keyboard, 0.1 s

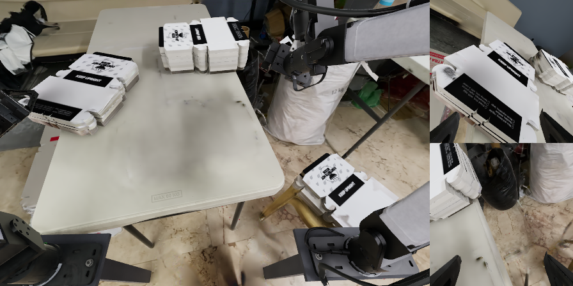R 195 329 507, -3 67 74, 94 28 -22, 91. L -464 336 359, 6 27 96, 84 -54 10, 91. Camera 460, 1 81 59, 100 -2 0

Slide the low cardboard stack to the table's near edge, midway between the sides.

R> d5 r4 s8 q3 l2 L> a10 f10 w1 q1 l7
